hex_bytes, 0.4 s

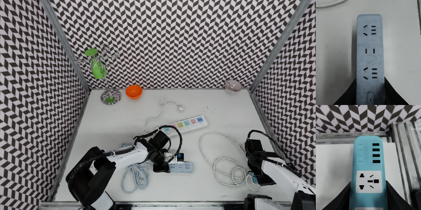R 505 830 227, 64 77 -5, -5 -3 -100, 56. L 44 844 279, 49 87 -7, -5 -5 -100, 44. Camera 883, -1 79 62, 100 1 0

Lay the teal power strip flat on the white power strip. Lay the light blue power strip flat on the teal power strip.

7FF7FF803800800800D818067FC7F57F6803803FFF
